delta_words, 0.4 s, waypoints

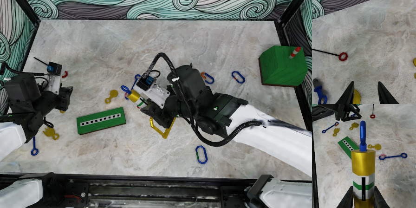R -35 538 245, -73 63 27, 41 9 91, 28. L -327 601 346, 9 61 79, 95 18 -24, 36. Camera 698, -2 91 42, 100 2 0

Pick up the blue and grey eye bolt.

R left 4 down 19 near 8 tipnear 14 cw 17 tipright 7 close 28 L left 64 down 13 near 4 tipnear 6 ccw 22 tipright 6 open 1
